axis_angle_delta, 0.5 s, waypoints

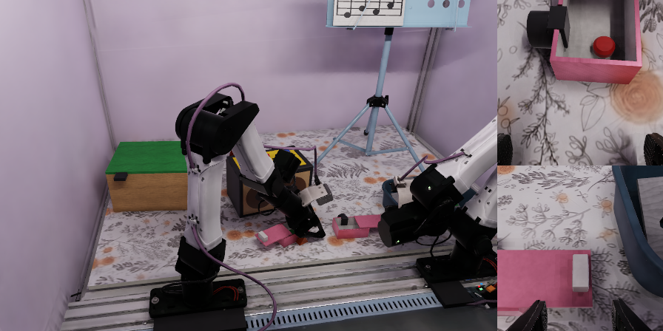R 130 -186 74, 81 -6 -59, -6 -100 1, 33. L 188 -10 27, 1 -72 -70, -100 -2 0, 71. Camera -568 289 688, 84 -13 -52, -15 -99 1

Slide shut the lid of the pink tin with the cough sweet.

right position: 0.0 0.0 0.0; gripper: 3.4
left position: -0.8 -1.6 1.9; rotation: -0.77 0.14 -0.62 6.7; gripper: 7.2
